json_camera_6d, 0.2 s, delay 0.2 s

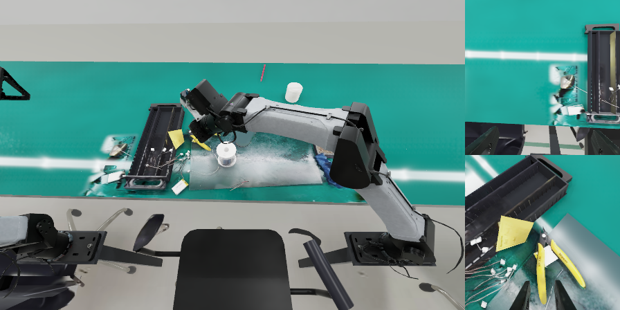R -111 -89 641, -47 1 88, 70 -60 38, 27. L -517 -134 430, 2 9 100, 100 1 -2, 94. Camera 597, -1 -53 -85
{"right": {"position": [-0.111, -0.089, 0.641], "rotation": [-0.533, -0.797, -0.283, 0.700, -0.604, 0.381], "gripper": 0.027}, "left": {"position": [-0.517, -0.134, 0.430], "rotation": [0.009, -0.995, 0.095, 1.000, 0.007, -0.019], "gripper": 0.094}}

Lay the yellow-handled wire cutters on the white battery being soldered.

{"right": {"position": [-0.101, -0.091, 0.612], "rotation": [-0.542, -0.797, -0.267, 0.699, -0.604, 0.383], "gripper": 0.027}, "left": {"position": [-0.517, -0.134, 0.430], "rotation": [0.009, -0.995, 0.095, 1.000, 0.007, -0.019], "gripper": 0.095}}
